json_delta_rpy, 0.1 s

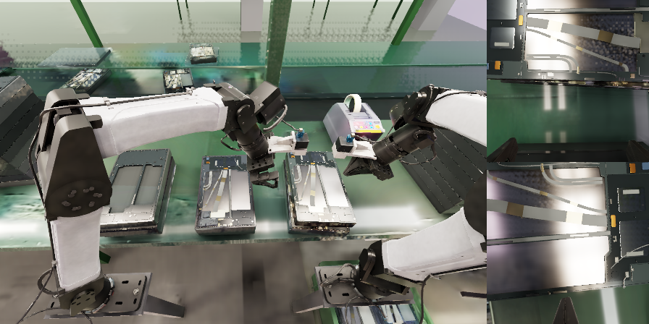R 250 -321 117, 11 41 -90, 99 -14 5, 0. L 256 -109 128, 0 -47 -89, -100 6 -3, 94. Camera -71 -17 557, 64 -3 -77, -3 -100 1

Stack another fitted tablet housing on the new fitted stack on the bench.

{"right": {"position": {"x": -0.4, "y": -3.5, "z": -0.9}, "rotation": {"roll": 0.4, "pitch": -0.1, "yaw": -0.5}}, "left": {"position": {"x": -0.2, "y": -4.4, "z": -0.5}, "rotation": {"roll": -0.1, "pitch": -0.2, "yaw": -0.3}, "grip": 1.00}}
